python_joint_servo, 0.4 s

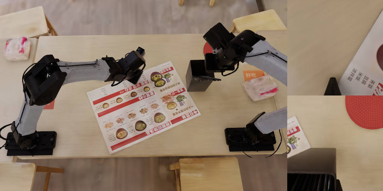R joints 38 84 72 -66 7 37, 246 -286 154, 24 3 -97, 0 -100 -3, 2. L joints -59 128 89 -22 -16 -21, 308 24 14, 47 -26 -84, -55 -83 -5, 0. Camera -187 -6 940, 38 -1 -93, -2 -100 0
right.servo_j([0.665, 1.463, 1.257, -1.152, 0.127, 0.650])
right.gripper.move(0.002)
left.servo_j([-1.034, 2.228, 1.546, -0.386, -0.272, -0.364])
left.gripper.move(0.000)

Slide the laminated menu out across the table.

right.gripper.move(0.000)
left.servo_j([-1.149, 2.263, 1.612, -0.456, -0.248, -0.469])
